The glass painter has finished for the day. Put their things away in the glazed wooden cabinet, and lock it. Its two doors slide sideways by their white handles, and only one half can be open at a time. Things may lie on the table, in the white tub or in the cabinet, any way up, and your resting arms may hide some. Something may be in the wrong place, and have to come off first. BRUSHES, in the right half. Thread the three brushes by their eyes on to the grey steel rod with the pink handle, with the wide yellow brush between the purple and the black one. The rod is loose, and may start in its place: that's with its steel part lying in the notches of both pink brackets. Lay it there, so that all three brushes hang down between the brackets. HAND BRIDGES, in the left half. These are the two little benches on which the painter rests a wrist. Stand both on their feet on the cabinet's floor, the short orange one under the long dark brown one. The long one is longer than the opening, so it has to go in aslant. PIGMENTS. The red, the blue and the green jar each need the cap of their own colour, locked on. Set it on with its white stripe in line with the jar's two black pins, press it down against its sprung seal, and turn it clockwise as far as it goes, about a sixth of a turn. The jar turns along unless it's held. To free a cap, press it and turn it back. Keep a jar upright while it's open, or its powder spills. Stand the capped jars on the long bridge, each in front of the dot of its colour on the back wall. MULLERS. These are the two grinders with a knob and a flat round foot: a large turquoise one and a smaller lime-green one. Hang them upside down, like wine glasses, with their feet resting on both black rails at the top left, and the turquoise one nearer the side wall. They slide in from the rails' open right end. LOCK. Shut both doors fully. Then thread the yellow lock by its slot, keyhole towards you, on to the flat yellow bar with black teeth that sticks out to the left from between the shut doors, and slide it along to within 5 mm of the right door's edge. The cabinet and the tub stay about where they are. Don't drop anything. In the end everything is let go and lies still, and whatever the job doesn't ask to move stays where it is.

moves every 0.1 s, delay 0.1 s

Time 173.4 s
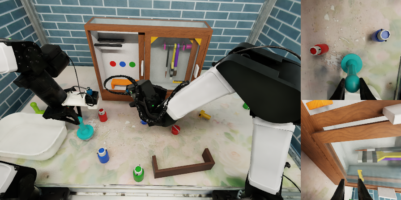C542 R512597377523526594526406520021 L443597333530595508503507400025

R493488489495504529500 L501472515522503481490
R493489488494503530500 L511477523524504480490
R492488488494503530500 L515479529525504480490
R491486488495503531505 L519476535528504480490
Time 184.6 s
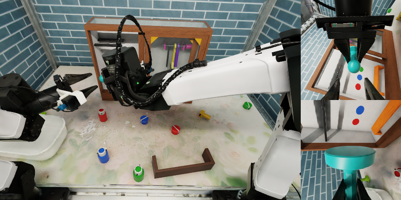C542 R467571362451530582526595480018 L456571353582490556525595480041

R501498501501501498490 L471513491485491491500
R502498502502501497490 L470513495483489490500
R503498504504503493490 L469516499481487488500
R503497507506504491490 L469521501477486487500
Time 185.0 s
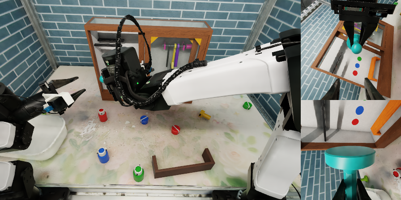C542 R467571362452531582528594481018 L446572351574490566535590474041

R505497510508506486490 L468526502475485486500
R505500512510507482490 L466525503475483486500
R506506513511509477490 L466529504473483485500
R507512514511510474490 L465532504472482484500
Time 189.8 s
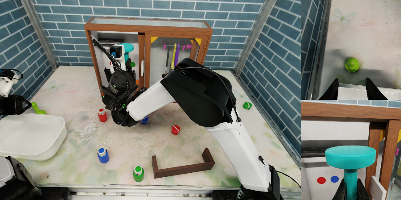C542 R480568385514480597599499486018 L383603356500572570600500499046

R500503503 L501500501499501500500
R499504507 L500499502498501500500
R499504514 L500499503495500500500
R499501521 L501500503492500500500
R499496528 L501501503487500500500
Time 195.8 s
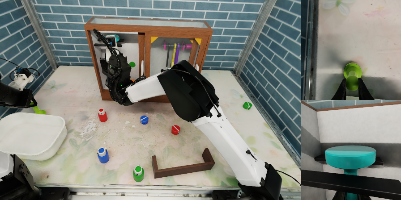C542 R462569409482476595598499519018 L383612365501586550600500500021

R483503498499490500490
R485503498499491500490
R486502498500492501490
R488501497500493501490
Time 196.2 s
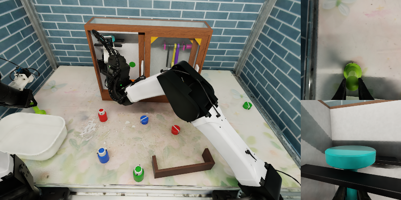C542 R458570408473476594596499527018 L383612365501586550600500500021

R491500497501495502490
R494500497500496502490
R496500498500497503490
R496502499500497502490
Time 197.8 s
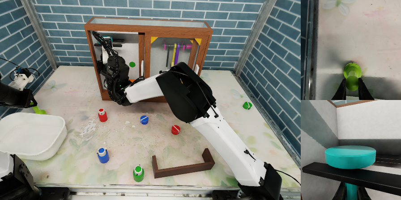C542 R455570408470476592595501532018 L383612365501586550600500500021

R500503500
R500503500
R500503500
R500503500
R500503500499500499514 L500495500
R500503500499500499505 L501491500
R500503500499500499508 L502480502
L501470505
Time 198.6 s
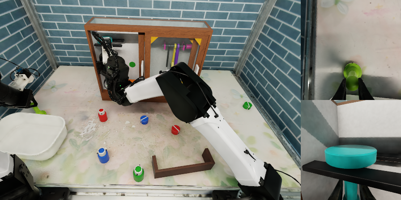C542 R455571408469477592595500532025 L384611364502587549600498499021

R501500500500500500508 L499455510503500502490
R501499500500500500506 L496444515505499503490
L493452515506499504490
R501495496501500501500 L494457512505499504490
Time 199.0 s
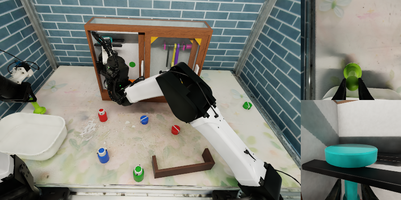C542 R455571408469477592595500532031 L386602364504588547600496499021

R502490492 L495462509503499503490
R505492488 L495464510503499503490
R507490482500500502500 L493465512505499505490
R510484474498501502500 L492475509505499505490
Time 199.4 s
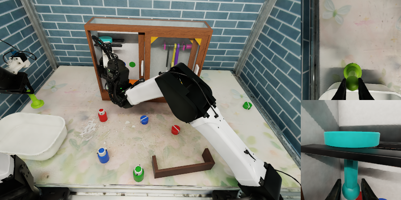C542 R455577407468481593595497532031 L387595365505588547600495499021

R512476469496501503500 L492480508505499505490
R516469462493502504500 L495479509508500505490
R518470459490503504500 L500476511512501506490
R520476460486503504500 L511472510517503507490
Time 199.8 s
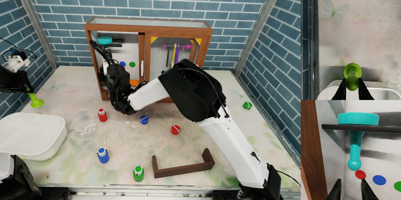C542 R457580397465491593594496535031 L389593365505589546600495498021

R520482462482503504500 L521471509521505508490
R520483466480504505500 L528469511525507508490
R520483468479505505500 L530465515529508508490
R518486476483505505500 L522466518527506507490
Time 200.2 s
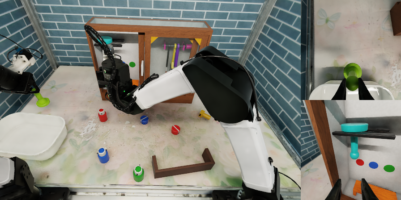C542 R461575385465506593594505535031 L399590361505583555600499492021

R519487478482505505505 L522464519528506506490
R521488479481505505505 L524462520529506506490
R519489482483505504500 L522464518527506506490
R519481482483505506500 L524459518528506506490
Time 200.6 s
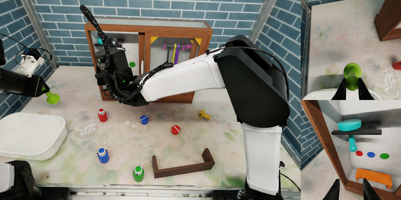C542 R464572378466521592594516531036 L409587360508572568599504484021

R518475483482505507500 L525456518530506506490
R515473485485504507500 L521459517528504506490
R515468484484503509505 L522457516529503506490
R516469483483503509505 L523454517531503506490
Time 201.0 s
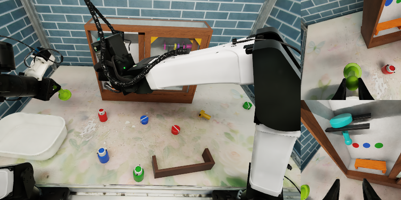C542 R468569374468535588594525524037 L421583360514560578596509475021

R514474485484503507500 L520455516529502505490
R517473485483503508500 L522451515530502505490
R519473485481503508500 L523447515532502504490
R518475486484502507500 L521450514530501503490
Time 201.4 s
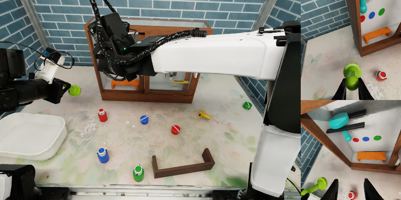C542 R470564369467548581592535517040 L431580359520548585593517468021

R521471487483503507500 L522448513532501502490
R523472486481503507500 L524444512534501502490
R520473488484502507500 L522445511532501501490
R520475487483502507506 L523441510534501501490
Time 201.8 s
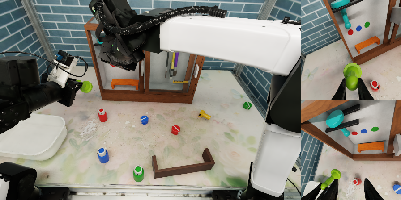C542 R473557367464558573589545508040 L443577359527535590589526463021

R521480486481502506506 L524437510536501500490
R518480487484502505500 L522441508533500500490
R517482488484502505500 L524441507533501499490
R516492487482501503500 L526438506534501498490
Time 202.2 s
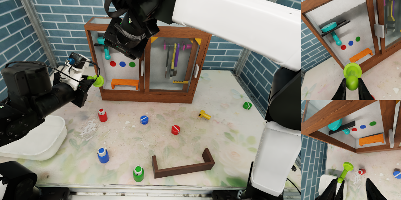C542 R477549364460565564584554499046 L453572358534520592585535461021

R513497490484501501500 L521442505532500497490
R513496491484501501500 L523440503533501497490
R514496489483501501500 L525437501534501496490
R512497491487500501500 L518441501530500495490
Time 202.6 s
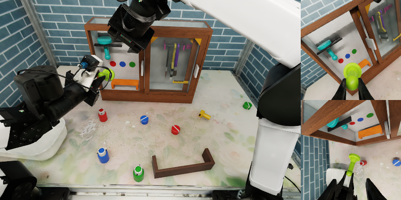C542 R480545362457572554581557489046 L464568358541506591580545461021

R512497491488500500505 L517441500530501494490
R512499491489500500500 L514440499529501493490
R509497493491500500500 L512446498526501493490
R509500494493500499500 L512447497525501493490
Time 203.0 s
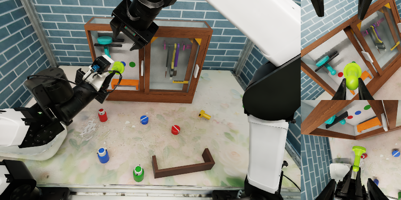C542 R482542360454576546579559482050 L472564358546494589577553464021

R508500495494500499500 L510446497524500492490
R507501496495500499500 L511448497523501492490
R506500498496501499500 L507449498521500491490
R506500499497501499500 L504447499520500490490
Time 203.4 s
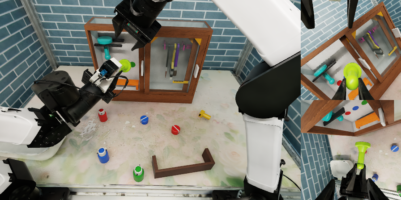C542 R483542358453578542578558479050 L477562357550487586574558466021

R505500500 L504447499520500490490
R505501500 L505449498519501491490
R505500501 L506453498518501491490
R504500501 L503455497516500491490
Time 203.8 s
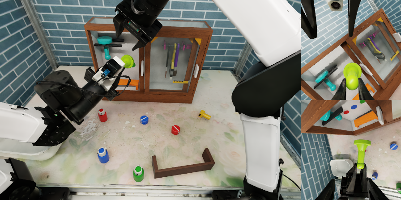C542 R484541358454579541578558477050 L479559358551481584574560468021

R504500501 L503456498516500491490
R502500501 L502456498516500491490
L501457499515500491490
L499459498514500491490
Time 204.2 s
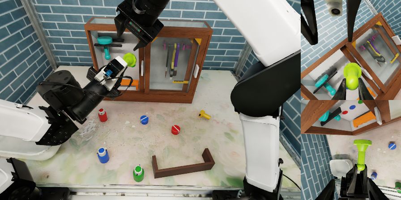C542 R485541358454579540579557476050 L481558357552479582573561469021

L498459498513499491490
L497460498513499491490
L497461498513499491490
L497461499512499491490
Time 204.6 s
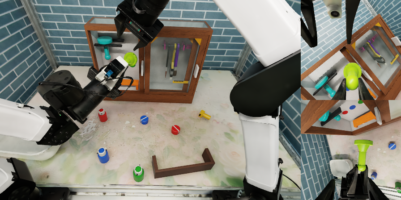C542 R485541358454579540579557476050 L482557357553477582573561470021

L496465499511499491490
L496474498509499493490
L496484498506499495490
L496490498504499497490
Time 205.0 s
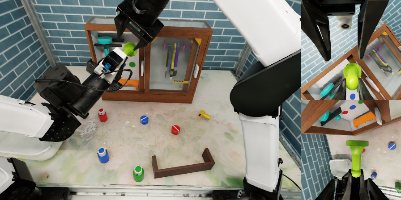C542 R485541358454579540579557477050 L482550357551468580577559475021

L497493499502499498490
L498496500
L498499501
hold
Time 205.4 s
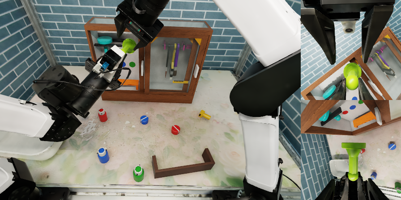C542 R485541358454579540579557477050 L482548357550465579578558476021

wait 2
R500502502
R500503504
R499507507499501500500
R498511509
R495514510
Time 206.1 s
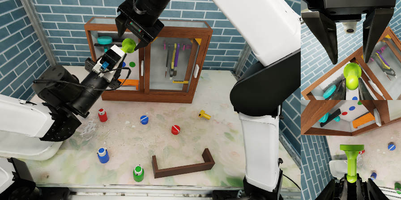C542 R485542359455579541579557476050 L481548357550465579578558477021

R493516509
R493508508501500502500
R495501505502500503500
R496498504502500503500
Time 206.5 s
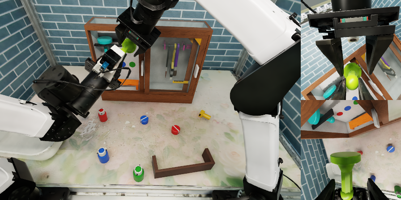C542 R484548362457582539580554474050 L481548357550465579578558477021

R496499503502500502500
R496499503
R497501502
R496503502
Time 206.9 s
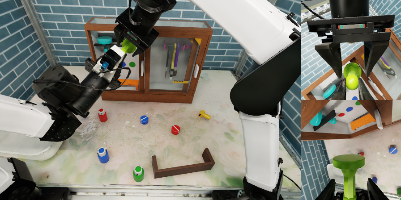C542 R483549363457581540579555475050 L481548357550465579578558477021

R496504502
R497501501
R498501500
hold
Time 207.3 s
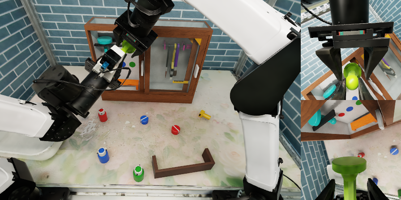C542 R482550364457581540579555475050 L481548357550465579578558477021

hold
R500498499
R500498499
R500497499
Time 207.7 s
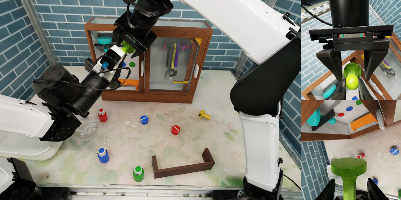C542 R482551364457581540579555475050 L481548357550465579578558477021

R500495499
R501494498501500502460
R501495498500500502460
R501495498500500501468
